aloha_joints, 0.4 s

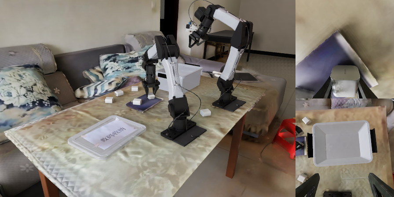R joints -12 76 98 -83 -6 -12, 274 -270 311, 48 0 -88, 3 -100 2, 92. L joints -27 122 91 -60 0 4, 358 51 29, 0 1 -100, -51 -86 -1, 41. Camera -533 988 553, 64 -66 -39, -71 -70 0
[-0.466, 2.126, 1.597, -1.042, -0.003, 0.065, 0.45, -0.208, 1.333, 1.710, -1.455, -0.096, -0.208, 1.00]

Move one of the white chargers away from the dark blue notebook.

[-0.462, 2.084, 1.680, -1.137, -0.001, 0.063, 0.00, -0.208, 1.333, 1.710, -1.455, -0.096, -0.208, 1.00]
